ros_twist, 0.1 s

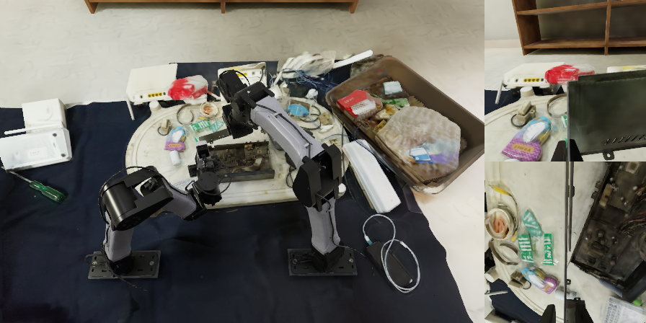R 392 -30 182, 30 20 -93, -87 -35 -36, 18. L 347 79 139, 96 26 1, 26 -96 -6, 3. Camera -115 -49 916, 46 -1 -89, -1 -100 1

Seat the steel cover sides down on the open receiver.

right_twist: {linear: {x: 0.000, y: 0.005, z: -0.002}, angular: {x: 0.03, y: 0.04, z: 0.05}}
right_gripper: {position: 0.000}
left_twist: {linear: {x: 0.000, y: 0.000, z: 0.000}, angular: {x: 0.00, y: 0.00, z: 0.00}}
left_gripper: {position: 0.000}
